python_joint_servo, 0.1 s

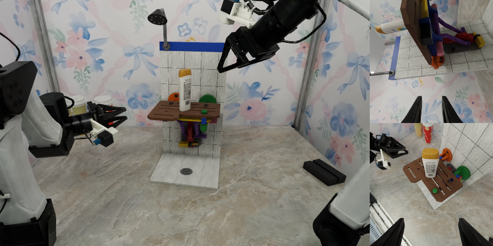R joints 39 75 109 -77 -2 -4, 225 -106 396, 52 50 -69, 70 -71 2, 71. L joints 8 89 31 68 69 92, 347 194 225, 48 -88 6, 19 3 -98, 25. Camera -317 18 484, 92 -2 -40, -2 -100 1
right.servo_j([0.682, 1.314, 1.907, -1.348, -0.044, -0.075])
right.gripper.move(0.071)
left.servo_j([0.136, 1.561, 0.534, 1.188, 1.203, 1.613])
left.gripper.move(0.025)

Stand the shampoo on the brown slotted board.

right.servo_j([0.670, 1.316, 1.902, -1.365, -0.059, -0.075])
right.gripper.move(0.072)
left.gripper.move(0.024)
